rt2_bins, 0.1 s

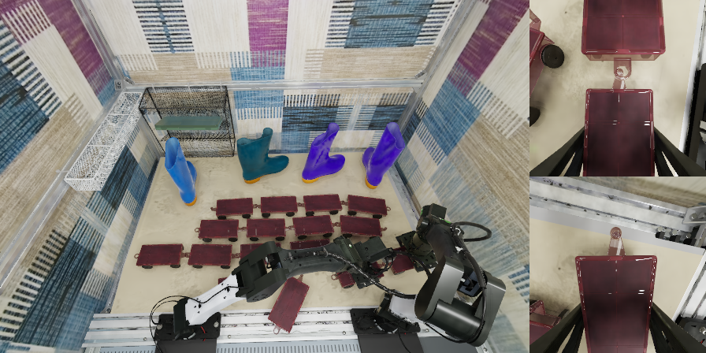R 179 -443 60, 4 -20 -98, -98 -21 0, 75. L 147 -276 41, 11 -49 -87, -98 -21 0, 75. Camera -114 57 879, 63 0 -78, -2 -100 -2

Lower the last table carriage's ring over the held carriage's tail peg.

0 128 128 128 128 128 128 79 128 128 129 127 127 128 69
